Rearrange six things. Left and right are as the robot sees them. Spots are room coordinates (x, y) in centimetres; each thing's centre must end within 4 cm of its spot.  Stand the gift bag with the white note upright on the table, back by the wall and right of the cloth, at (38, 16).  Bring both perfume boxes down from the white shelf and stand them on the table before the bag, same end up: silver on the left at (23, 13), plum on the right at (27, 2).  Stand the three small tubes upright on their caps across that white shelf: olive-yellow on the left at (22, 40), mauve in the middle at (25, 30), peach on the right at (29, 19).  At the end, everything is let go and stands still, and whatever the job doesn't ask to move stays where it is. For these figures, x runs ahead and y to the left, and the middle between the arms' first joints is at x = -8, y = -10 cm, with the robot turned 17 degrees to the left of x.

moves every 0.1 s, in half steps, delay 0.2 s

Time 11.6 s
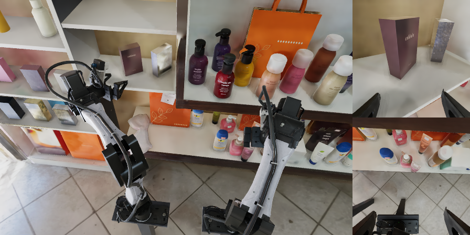C550 R572662361507587548600496492092 L442647428557514581582497442082

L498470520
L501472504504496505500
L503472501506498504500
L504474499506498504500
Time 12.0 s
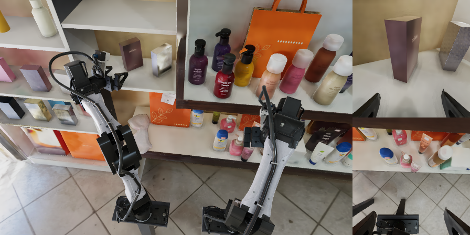C550 R572662361507587548600496492092 L441646437557515580582494443082

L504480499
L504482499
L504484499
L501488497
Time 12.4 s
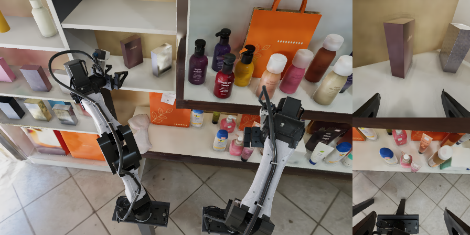C550 R572662361507587548600496492092 L441645437557515581582495443082

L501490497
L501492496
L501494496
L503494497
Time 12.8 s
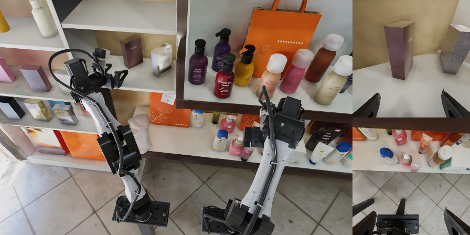C550 R572662361507587548600496492092 L441644437556515581582496443082

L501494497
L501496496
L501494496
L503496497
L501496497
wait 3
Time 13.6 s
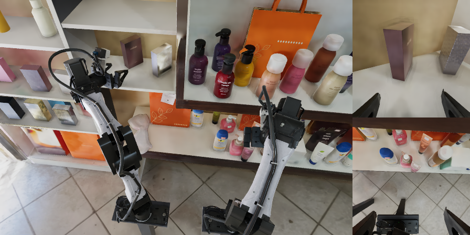C550 R572662361507587548600496492092 L441643437556514581582497443081

L500496525505500496495
L500490549510498492495
L507502580506500487492
L505528606495502479493
L511546611485508482500
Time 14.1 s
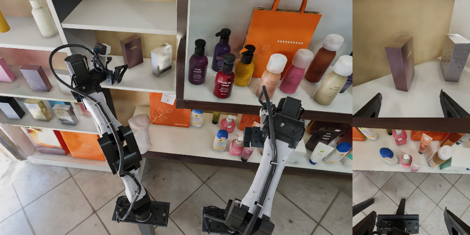C550 R572662361507587548600496492092 L443636440557507582582507443076

L520548599482510485500
L529536577487510492500
L532528561490508497500
L527530552490504497500
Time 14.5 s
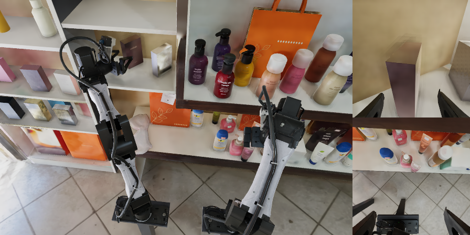C550 R572662361507587548600496492092 L446638454561504579579501439071

L519532548491502499500
L506538540490498497500
L496540531492498496500
L492540526492498496495
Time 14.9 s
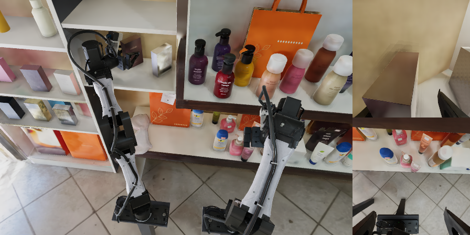C550 R572662361507587548600496492092 L452637460565505576576500435071

L493540523490498497495
L493542523490498497492
L493540523490498497492
L495536521490498497492
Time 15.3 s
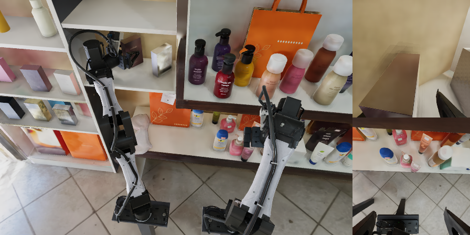C550 R572662361507587548600496492092 L453637461565505576576501435066

L498522511496500499492
L501506504498500501492
L502496499501500502492
L501494497503500501492
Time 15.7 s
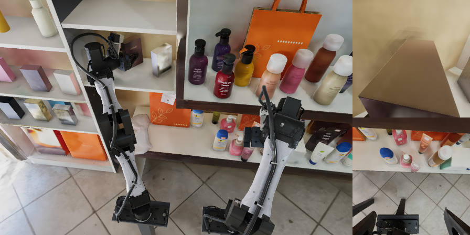C550 R572662361507587548600496492092 L452643464564507576577496436054

L501496497503500501492
L499498498503500501492
L499498498503500501492
L499498498501500502492
